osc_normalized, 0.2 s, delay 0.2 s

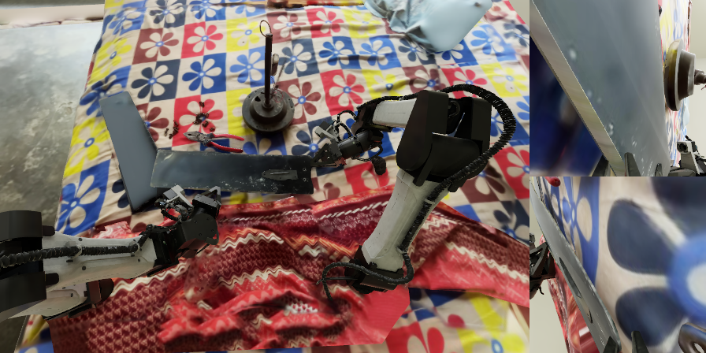R 328 -253 13, -16 83 -53, 14 -51 -85, 10. L 239 52 25, 86 -24 -44, 36 -30 88, 11. Camera 60 -72 577, 37 -3 -93, -4 -100 2

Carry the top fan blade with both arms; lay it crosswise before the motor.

[0.007, -0.020, -0.014, 0.000, 0.000, 0.000, 1.00, 0.005, 0.011, 0.020, 0.000, 0.000, 0.000, 0.46]
